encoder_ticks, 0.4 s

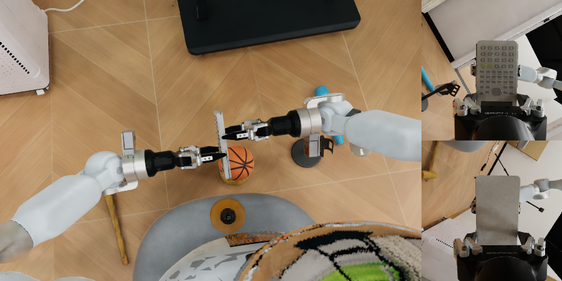R joints -18 42 -63 75 -84 13 64, 376 -10 409, -3 100 0, -50 -1 87, 79. L joints 36 -39 45 -84 -90 13 56, 338 -3 388, 4 -100 0, -49 -2 87, 77. Camera 75 57 1244, 33 -4 -94, -12 -99 0
1841,2529,1328,2906,1096,2191,2777,79,2453,1604,2564,1094,1026,2201,2684,77

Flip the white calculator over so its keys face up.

1841,2528,1328,2908,1095,2188,2777,90,2451,1603,2564,1095,1022,2208,2683,36
